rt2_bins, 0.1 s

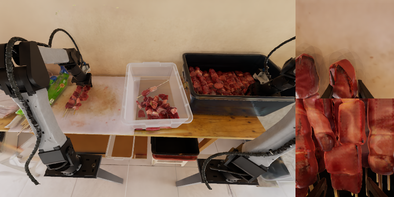R 338 -538 85, 33 -3 -94, -12 -99 -1, 59. L 440 400 37, 20 2 -98, 6 -100 -1, 34. Camera -75 -7 562, 62 3 -78, 4 -100 -1

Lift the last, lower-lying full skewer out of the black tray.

0 128 128 128 128 128 128 90 128 128 128 128 128 128 255
